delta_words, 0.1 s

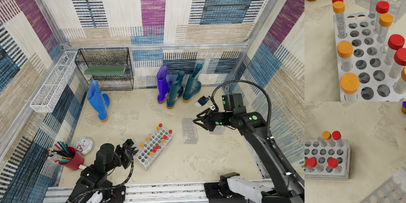R 211 605 378, -62 66 42, 62 8 78, 36. L -98 737 275, 68 47 57, 64 1 -77, 14. Camera 887, -1 78 63, 100 1 0

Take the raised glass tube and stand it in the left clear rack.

R left 33 down 5 away 4 tipaway 2 ccw 11 tipleft 4 open 1 L left 1 up 37 near 4 tipnear 2 cw 1 tipleft 1 close 4
